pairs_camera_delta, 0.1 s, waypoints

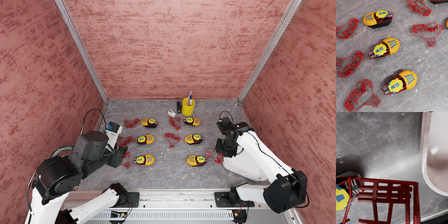R 296 232 777, -1 64 77, 91 32 -26, 34. L -193 140 565, 24 -8 97, 94 27 -21, 51. Camera 888, 1 -63 -77

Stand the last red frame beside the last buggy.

R: position x=-59 y=-6 z=-8 rotation rx=+0.8 ry=+3.7 rz=+4.2 grip=-6 | L: position x=+0 y=+0 z=+0 rotation rx=-0.1 ry=+0.3 rz=+0.5 grip=+1
